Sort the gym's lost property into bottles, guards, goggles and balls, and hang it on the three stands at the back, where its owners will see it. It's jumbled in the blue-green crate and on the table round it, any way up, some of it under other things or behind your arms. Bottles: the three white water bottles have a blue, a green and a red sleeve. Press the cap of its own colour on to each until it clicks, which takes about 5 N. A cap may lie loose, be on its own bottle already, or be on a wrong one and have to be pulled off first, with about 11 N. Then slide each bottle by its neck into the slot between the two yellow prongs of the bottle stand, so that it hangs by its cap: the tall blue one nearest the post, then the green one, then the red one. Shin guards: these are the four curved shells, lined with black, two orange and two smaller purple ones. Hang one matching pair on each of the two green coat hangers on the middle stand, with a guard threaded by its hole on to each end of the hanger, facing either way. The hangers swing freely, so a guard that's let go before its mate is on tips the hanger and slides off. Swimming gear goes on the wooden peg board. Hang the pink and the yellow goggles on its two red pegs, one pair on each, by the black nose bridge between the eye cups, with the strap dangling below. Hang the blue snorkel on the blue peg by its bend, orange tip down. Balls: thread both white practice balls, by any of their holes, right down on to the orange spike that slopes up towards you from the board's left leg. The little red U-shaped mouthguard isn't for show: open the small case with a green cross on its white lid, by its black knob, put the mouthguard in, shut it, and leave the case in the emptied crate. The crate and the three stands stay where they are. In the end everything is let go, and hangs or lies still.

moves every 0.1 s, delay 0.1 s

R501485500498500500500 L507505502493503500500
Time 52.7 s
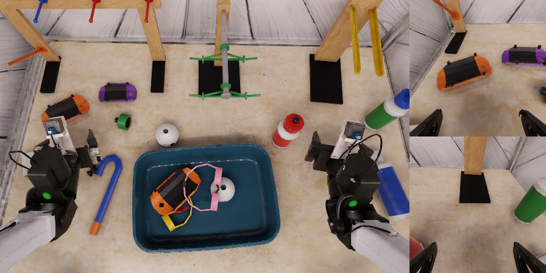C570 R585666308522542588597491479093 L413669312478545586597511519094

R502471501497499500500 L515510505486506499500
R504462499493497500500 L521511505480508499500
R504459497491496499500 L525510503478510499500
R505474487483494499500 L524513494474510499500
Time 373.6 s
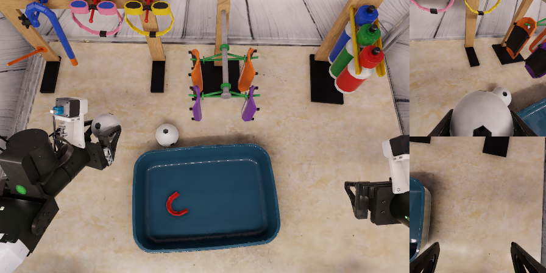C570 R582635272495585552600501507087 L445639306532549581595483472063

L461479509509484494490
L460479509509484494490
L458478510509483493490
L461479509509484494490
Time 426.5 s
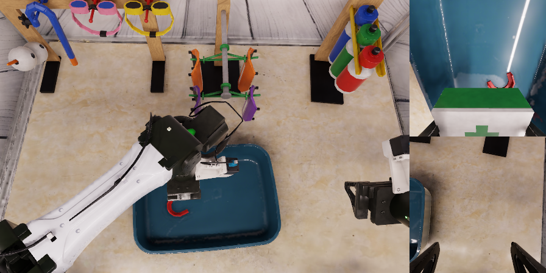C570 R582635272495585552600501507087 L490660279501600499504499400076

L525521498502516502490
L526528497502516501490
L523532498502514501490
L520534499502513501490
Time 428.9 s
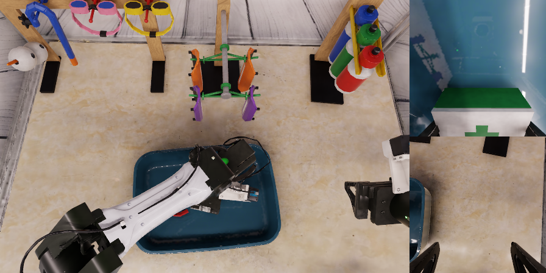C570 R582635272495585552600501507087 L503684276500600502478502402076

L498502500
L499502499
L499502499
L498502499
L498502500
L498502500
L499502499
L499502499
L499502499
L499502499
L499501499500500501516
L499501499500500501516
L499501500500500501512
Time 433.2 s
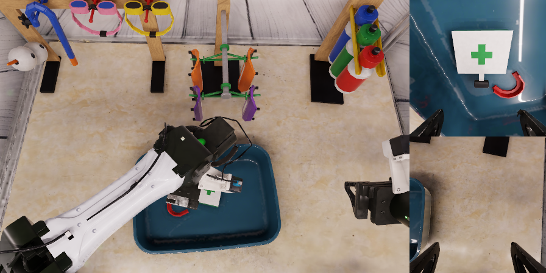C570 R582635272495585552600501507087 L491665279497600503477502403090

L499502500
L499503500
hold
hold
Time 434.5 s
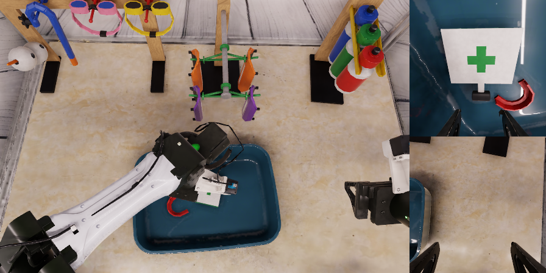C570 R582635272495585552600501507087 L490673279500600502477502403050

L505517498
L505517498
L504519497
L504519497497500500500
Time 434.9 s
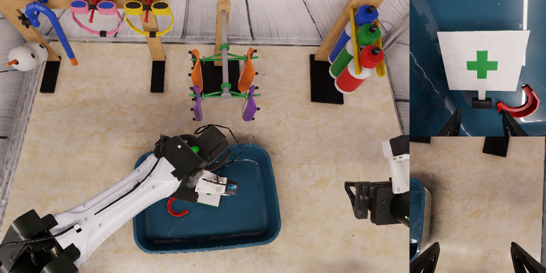C570 R582635272495585552600501507087 L490676279501600503477503403050

L504518497497500500500
L504516496496500501500
L503513496496500501500
L503512496496500501500
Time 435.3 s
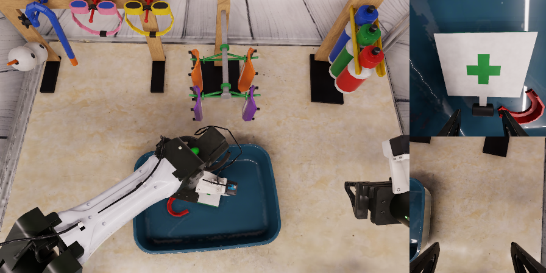C570 R582635272495585552600501507087 L491678279501600503477503403050

L503510496497500500500
L503510496497500500500
L503508497
L502506497
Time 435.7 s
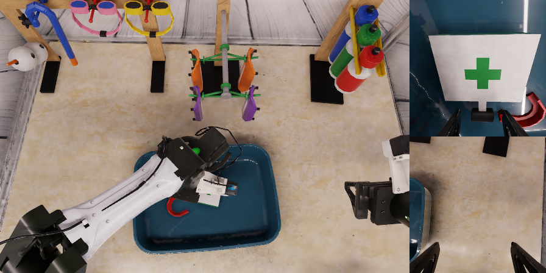C570 R582635272495585552600501507087 L491680279501600502477502403050

L501503498
hold
hold
hold
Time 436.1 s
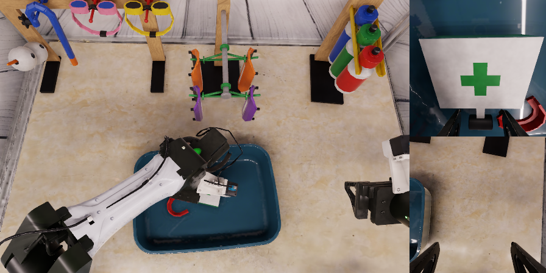C570 R582635272495585552600501507087 L491681279501600500477500403050

hold
L500499500500500500460
L500499500500500500460
L500499500500500500479
L500499500500500500488
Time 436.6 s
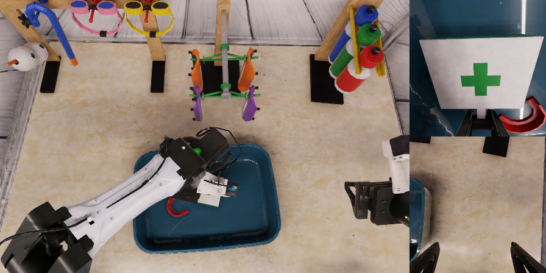C570 R582635272495585552600501507087 L491681279501600500477500403023

L500499500500500500488
L500499500500500500488
L501488500499500497490
L503476500499500494490
L510464498498500491490
L517454496498501488490
L525449495499501485490
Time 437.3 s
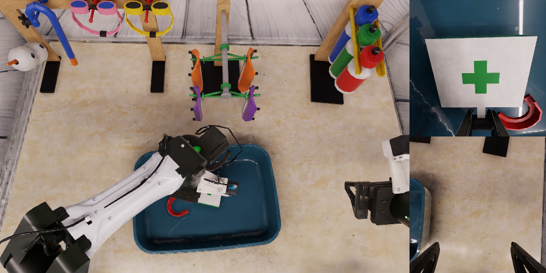C570 R582635272495585552600501507087 L492678278503600498477499403023

L530450493499501484490
L534456492498501485490
L537462491498501486490
L529472491498500489490
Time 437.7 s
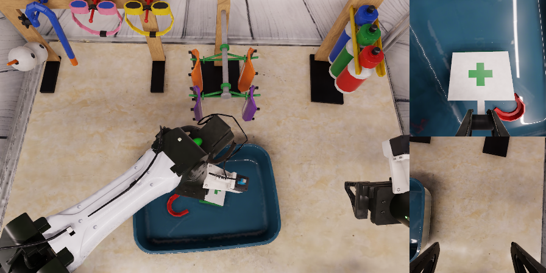C570 R582635272495585552600501507087 L500667278516599496477500403023

L527481491498500490490
L524488492497500492490
L526488493498500491490
L525490493498500492490
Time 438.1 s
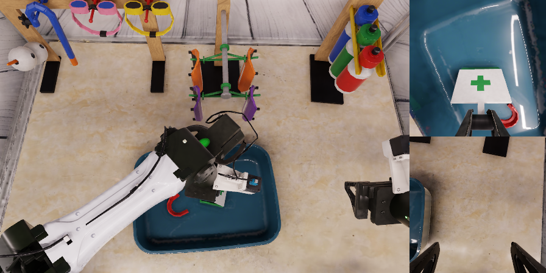C570 R582635272495585552600501507087 L507662276524597495477501403023

L522494495498500493490
L519496497498500494490
L518497497498500495490
L518499496498500495490
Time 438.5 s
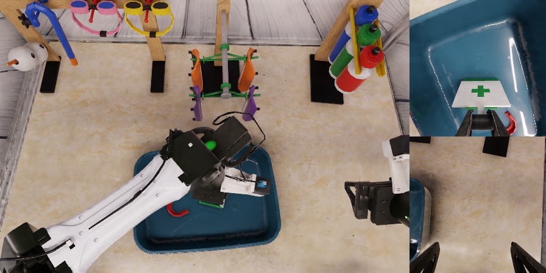C570 R582635272495585552600501507087 L511661274528596494477501403023

L517500496498500495490
L517500496498500495490
L515501497498500496490
L512501498498500497490
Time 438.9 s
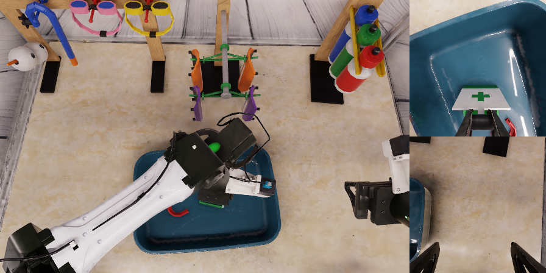C570 R582635272495585552600501507087 L515660273532595493477501403023

L509501498
L506501499
L505501499
L505501499
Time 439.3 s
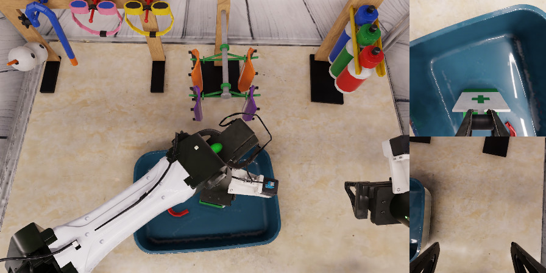C570 R582635272495585552600501507087 L516660273533594493477501403023

L505501499
L504501499
L503501499
hold
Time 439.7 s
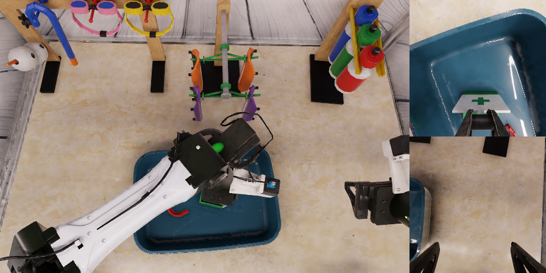C570 R582635272495585552600501507087 L517660273534594492477500403023

hold
hold
hold
hold
L499501500500500501520
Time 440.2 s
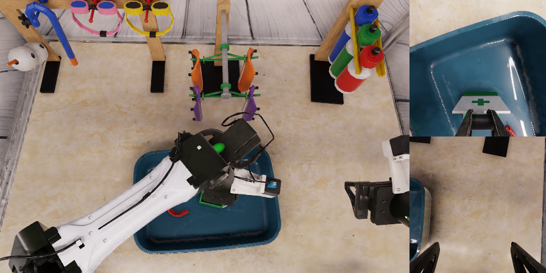C570 R582635272495585552600501507087 L517660273534594492477500403023

L499501500500500500520
L500500500501500500515
L500497501
L500497501
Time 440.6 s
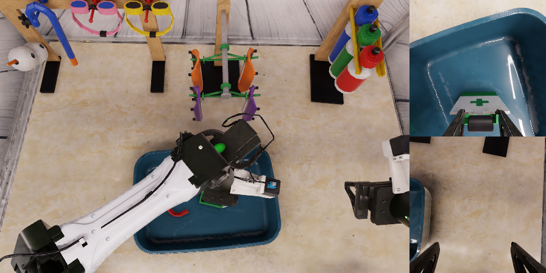C570 R582635272495585552600501507087 L517661273533594491477499403042

L500497501
L496488503
L491479505501499499500
L487467506
L485456505
L474448505
L463445503502499498500
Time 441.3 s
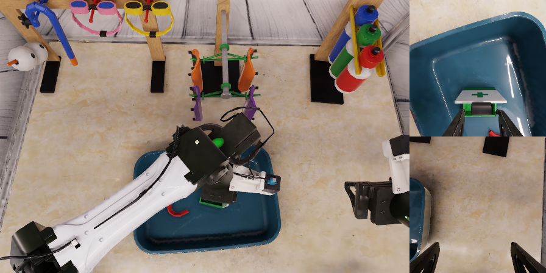C570 R582635272495585552600501507087 L516656274533594491478498402042

L453457496502499497500
L450471491502498496500
L451486486501499497500
L457499486501499496500
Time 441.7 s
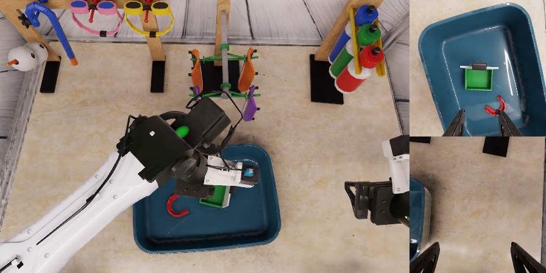C570 R582635272495585552600501507087 L502645274534594494483500402042

L462505487503499495500
L464507487504499494500
L468506488506499493494
L470506488506499493494
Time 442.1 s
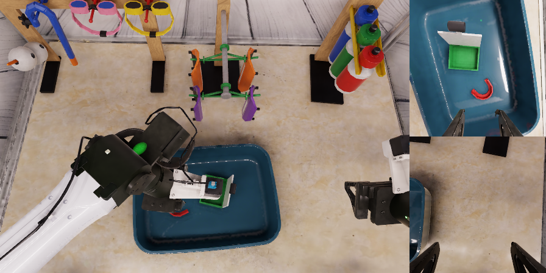C570 R582635272495585552600501507087 L487649268535594493487497401041

L472509488506499493500
L475515487506499494494
L479519487506499494494
L483520488506500494500
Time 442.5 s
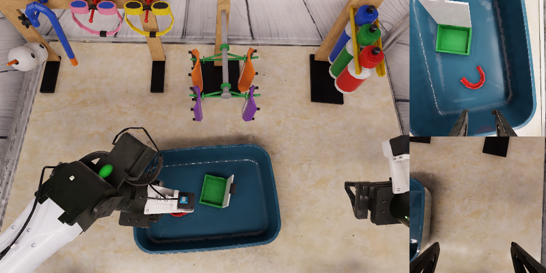C570 R582635272495585552600501507087 L476655262537593496490500400032

L490512494506500494500
L500511500505501495500
L508511504505502495500
L510513503504502496500
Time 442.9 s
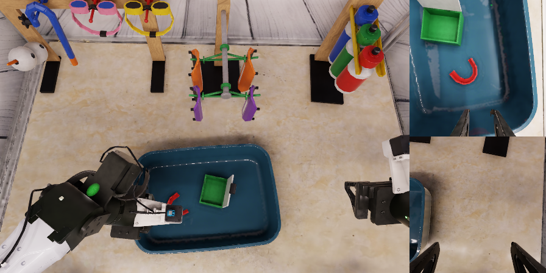C570 R582635272495585552600501507087 L472662259540592498492502400031

L509513502503501497500
L509511502502501497500
L507510502
L506510502
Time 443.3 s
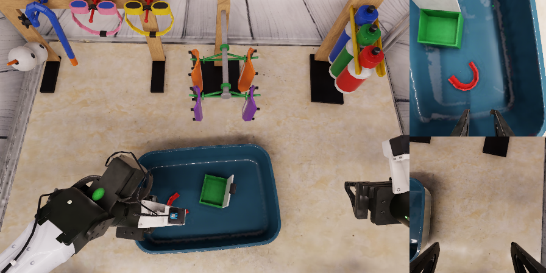C570 R582635272495585552600501507087 L474665259541591500491504401031

L505510500
L505510500
L505509500
L504506501
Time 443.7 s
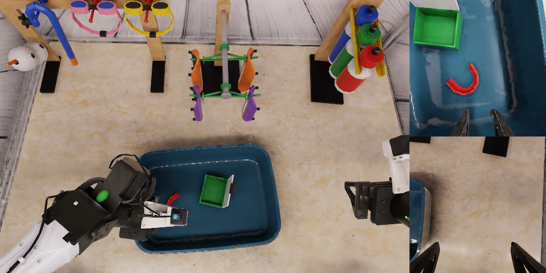C570 R582635272495585552600501507087 L475668258542591500491504401031

L503503501
L502502501
L501502500
L501502500
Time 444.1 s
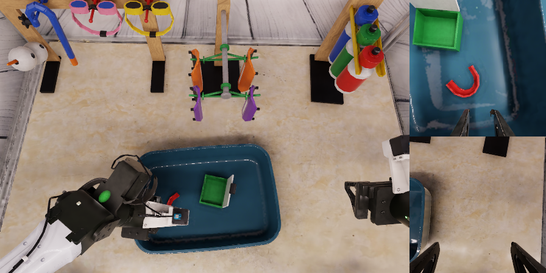C570 R582635272495585552600501507087 L475669259542591501491505401031

L501502499
hold
hold
hold
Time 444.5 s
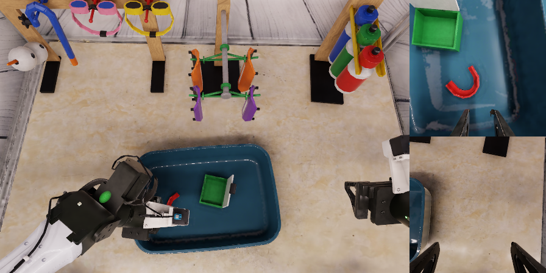C570 R582635272495585552600501507087 L475669259542591501491505401031

hold
L505508503499499503500
L511515506498498506500
L510513506499498506500
L506503510502497503500
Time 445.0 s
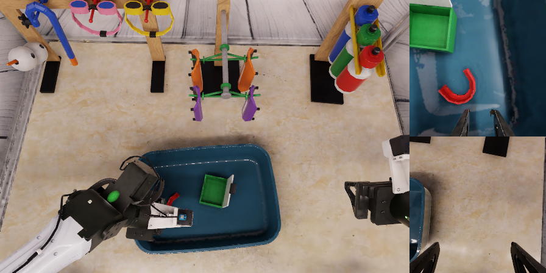C570 R582635272495585552600501507087 L477674257539592496490500400031

L503493513505497500500
L502491513505497500500
L501491511505498500500
L501491511505498500500
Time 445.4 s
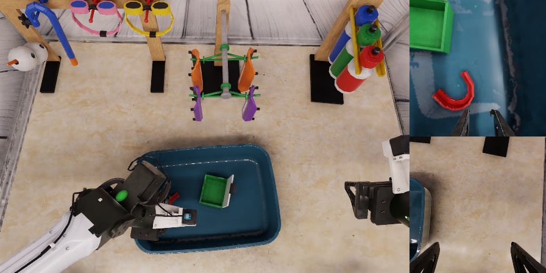C570 R582635272495585552600501507087 L478675258538593496492499400031

L504501508504499500500
L506510505
L507516503
L505517500
